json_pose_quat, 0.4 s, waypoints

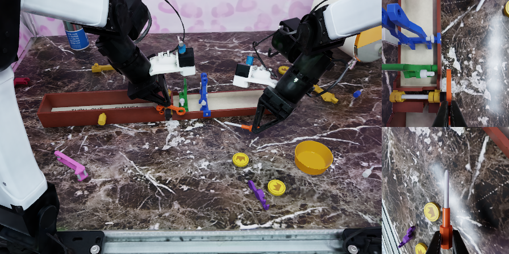R 248 -89 56, -22 54 -81, 73 -46 -50, 12. L 311 111 78, 4 -47 -88, -100 -6 -1, 5. Camera -219 45 540, 70 1 -72, 0 -100 -2
{"right": {"position": [0.248, -0.089, 0.056], "rotation": [0.306, -0.854, -0.421, -0.024], "gripper": 0.012}, "left": {"position": [0.311, 0.111, 0.078], "rotation": [0.163, 0.705, -0.666, 0.184], "gripper": 0.005}}

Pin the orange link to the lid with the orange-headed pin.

{"right": {"position": [0.255, -0.057, 0.083], "rotation": [0.354, -0.899, -0.254, -0.051], "gripper": 0.006}, "left": {"rotation": [0.163, 0.705, -0.665, 0.184], "gripper": 0.000}}
